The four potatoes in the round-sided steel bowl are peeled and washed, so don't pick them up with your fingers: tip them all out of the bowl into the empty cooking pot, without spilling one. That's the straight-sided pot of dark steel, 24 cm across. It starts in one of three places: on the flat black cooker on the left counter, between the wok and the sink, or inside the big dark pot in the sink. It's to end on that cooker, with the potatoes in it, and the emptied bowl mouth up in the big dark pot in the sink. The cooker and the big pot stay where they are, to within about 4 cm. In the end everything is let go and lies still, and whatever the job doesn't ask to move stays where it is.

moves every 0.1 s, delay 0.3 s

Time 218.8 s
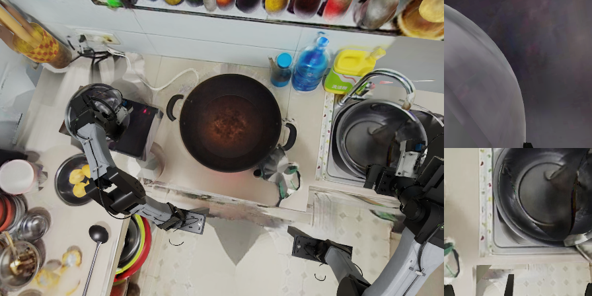C578 R594684269510587548598499481092 L376732314491598520581519445011

L491495501504499502490
L491494501504499502490
L491493501504499502532
L491493501504499502532
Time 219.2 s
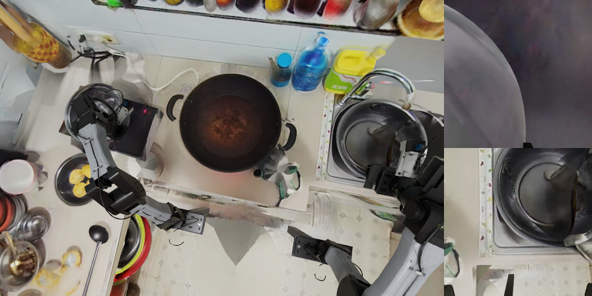C578 R594684269510587548598499481092 L375732314490597520581520445011

L492493500504499501521
L494494499503499500500
L495494499
L495494499
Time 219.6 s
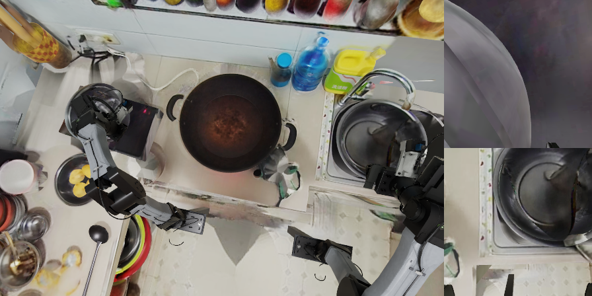C578 R594684269510587548598499481092 L375732315489597522581521446041

L498495500502500500500
L501497501501502500500
L503498501
L502498501
L501498500
L500497501
L500496501
L500496501
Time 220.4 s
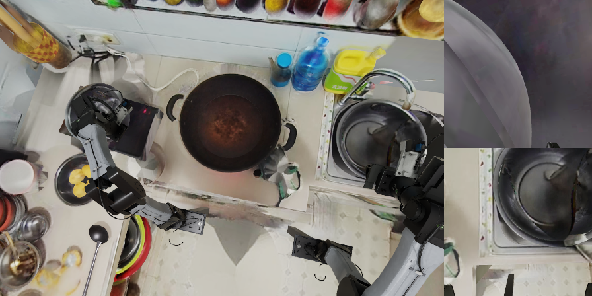C578 R594684269510587548598499481092 L374732315489597521581521446042

L500496501
L500496501
L500495502
L500495502
L500495502
L500496502
L500495502
L500495501
L500496502
L500490500502501501500
L500484499503501502500
L501469496506501505500
L502453493509500508500
L503438489511498510500
L503433486512497511500
L500446483510492507500
L496456482510488503500
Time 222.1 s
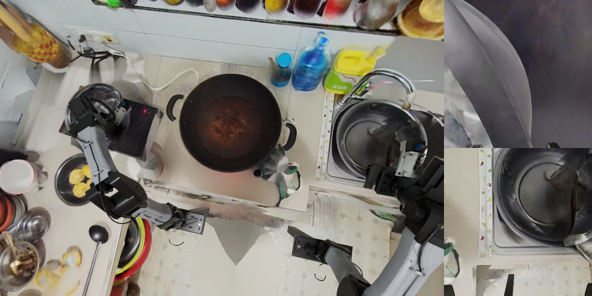C578 R594684269510587548598499481092 L375726313485596525580526447042

L491471478508483497500
L487481475508479494500
L484486473508476492500
L487490473509475490500
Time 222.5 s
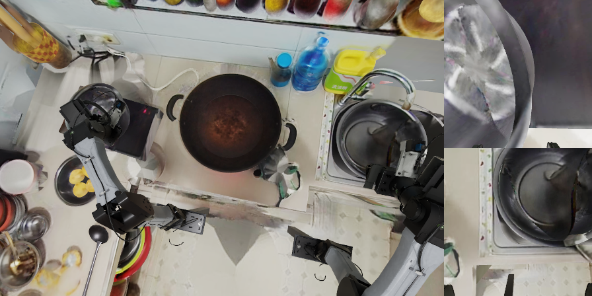C578 R594684269510587548598499481092 L376713308479593531581534453042

L490494473508475488500
L491496473508474488500
L491496474509474488500
L491496474509474488500
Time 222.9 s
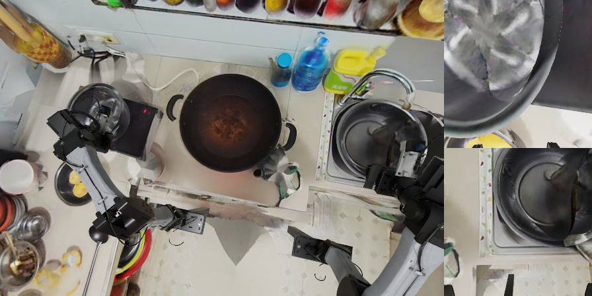C578 R594684269510587548598499481092 L370711299478593529592530475042

L491496475509474488500
L492497476509475488500
L492498476509475489500
L491499476509475489500
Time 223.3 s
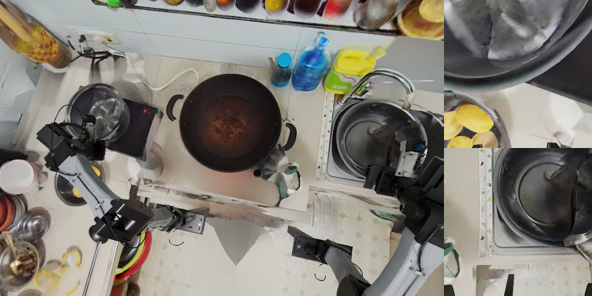C578 R594684269510587548598499481092 L365713290480594527598520502042

L492499476509474489500
L492498476509474489500
L492499477509474489500
L491499477509474489500
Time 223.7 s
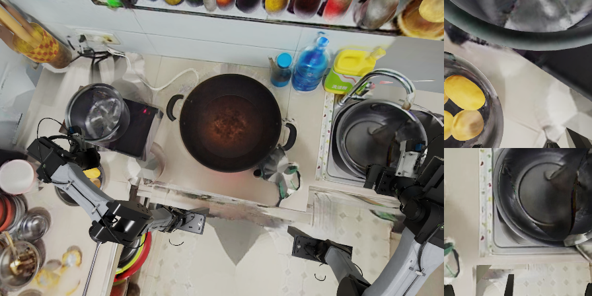C578 R594684269510587548598499481092 L361715282483595526595509529042

L492500477509475489500
L492501477508475489500
L492503478508475488500
L491505478508474488500
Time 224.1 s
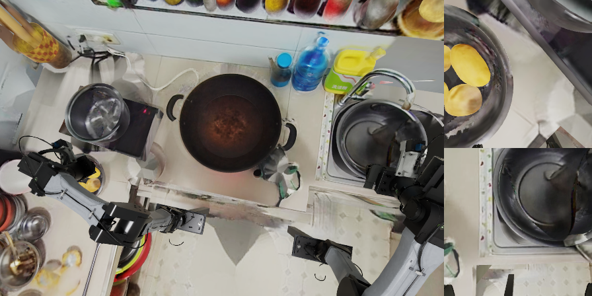C578 R594684269510587548598499481092 L356716273485595527585498553042

L489505478509474488500
L489505478509474488500
L490504478509474489500
L489503478509474489500
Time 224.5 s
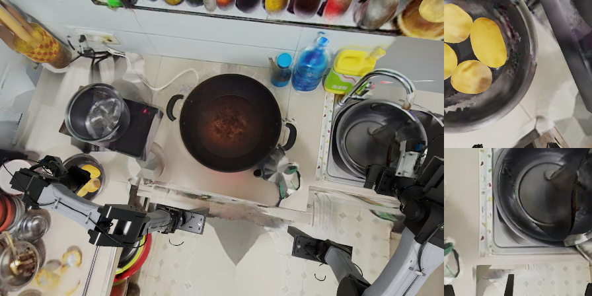C578 R594684269510587548598499481092 L353717264487595528567488573042

L489502478509474490500
L488502478509474490500
L487501478509474491500
L486500478509474491500
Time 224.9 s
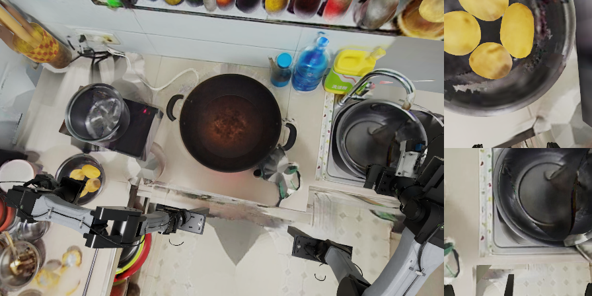C578 R594684269510587548598499481092 L350720255489595530543477587042

L485498478509474492500
L484496478509474492500
L483495477509473493500
L482496477509473494500
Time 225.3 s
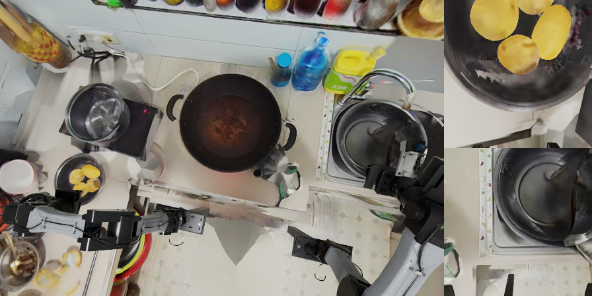C578 R594684269510587548598499481092 L347723247492594532516470594042

L483501482508475494500
L483506487507478495500
L485503493506485498500
L488505498505490499500
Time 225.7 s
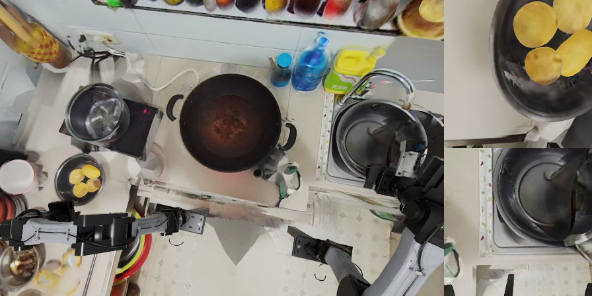C578 R594684269510587548598499481092 L344726238492594534488465593042

L490506501505493500500
L492510502504494500500
L497512503504495498500
L499511503504496497500
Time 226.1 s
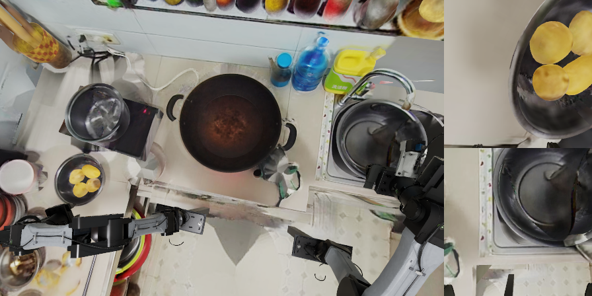C578 R594684269510587548598499481092 L341728236490593535474463589042

L498509504504497498500
L498509504503497499500
L498509505503498499500
L499509505503498499500
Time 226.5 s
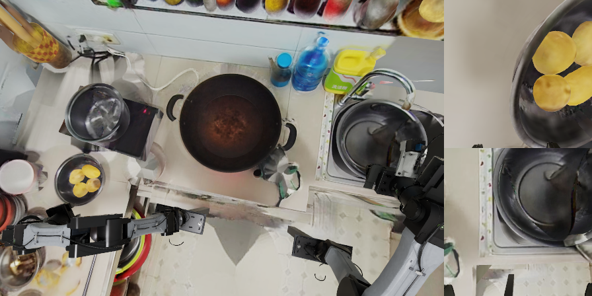C578 R594684269510587548598499481092 L339732236488593536470462588042

L499506504503499499500
L500504504503499498500
L500502504503499499500
L500501504503499499500
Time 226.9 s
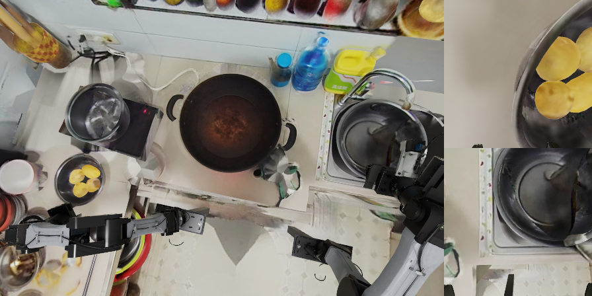C578 R594684269510587548598499481092 L339734236488592536469462587042

L500501504
L499500504
L499500504
L499500504
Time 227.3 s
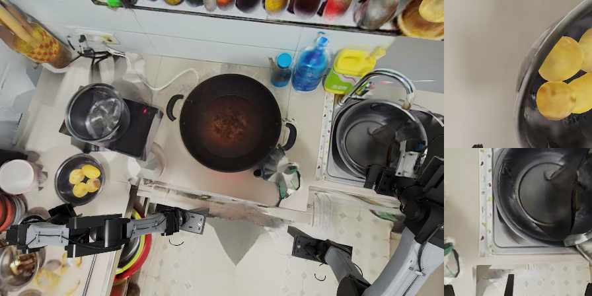C578 R594684269510587548598499481092 L339735236488593536468462587042

L499500504
L499500504
L499500504
L499500503
L499500502
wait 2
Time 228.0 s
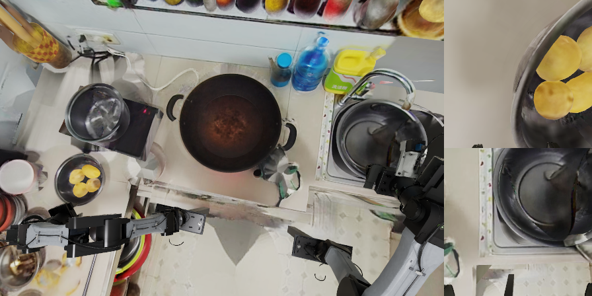C578 R594684269510587548598499481092 L339735237488592538467461586042

L500503502
L500507504
L501517508
L501524511
L501529512500501498493
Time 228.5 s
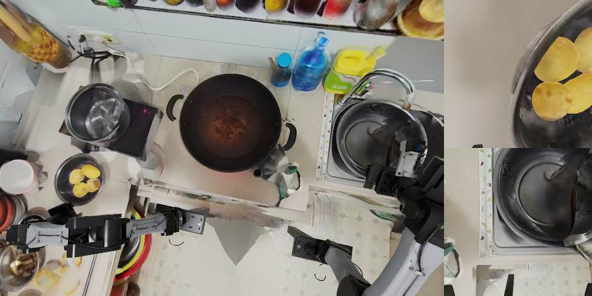C578 R594684269510587548598499481092 L338735237488592538468460586042

L502528511500500498493
L502524509
L502515505
L501512504499499499494
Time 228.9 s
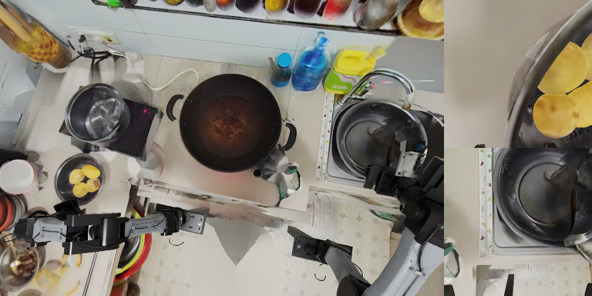C578 R594684269510587548598499481092 L338743241487591538469460586037

L500511503499499499494
L501512503
L501512502
L501511501
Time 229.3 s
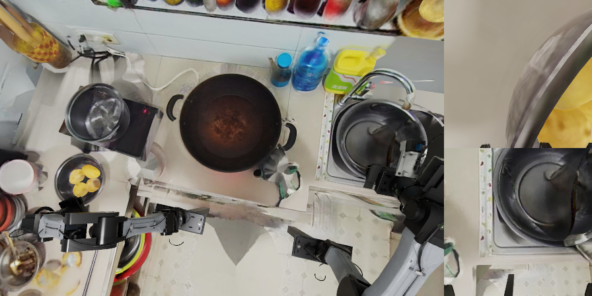C578 R594684269510587548598499481092 L337748243487591539469459586031

L501510501
L501510501
L502508501
L502506500
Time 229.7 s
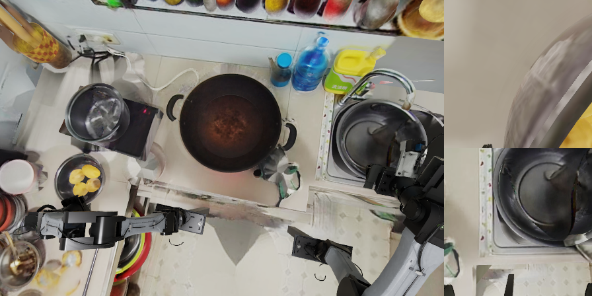C578 R594684269510587548598499481092 L337751244488591539468459586030

L502504499
L501503499
L502503499
L502503498
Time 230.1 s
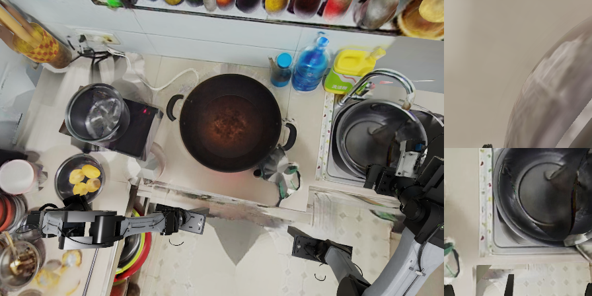C578 R594684269510587548598499481092 L337753245488591539468459586030

L501502498
L501502498
L501502498
L501502498
L501502498
L501502498
L501502498
L500501498
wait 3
L500500499500500500470
